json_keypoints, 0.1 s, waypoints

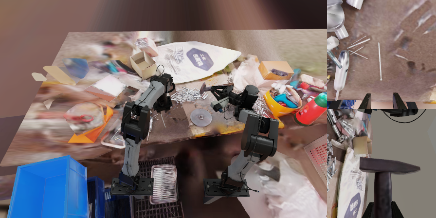R 442 -185 220, 59 80 -5, 5 3 100, 21. L 382 82 95, 0 -2 -100, 25 -97 2, 29. Camera -161 48 946, 55 3 -83, 2 -100 -3
{"right": {"points": [370.7, -281.3, 225.7, 441.0, -185.6, 199.1, 443.0, -184.5, 240.4]}, "left": {"points": [382.6, 84.7, 215.1, 388.5, 58.2, 95.7, 376.2, 105.3, 94.6]}}

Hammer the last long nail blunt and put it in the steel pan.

{"right": {"points": [371.1, -281.7, 224.9, 441.7, -185.3, 209.7, 442.5, -184.8, 229.7]}, "left": {"points": [381.6, 81.2, 165.2, 386.8, 57.6, 45.2, 372.1, 104.2, 45.3]}}
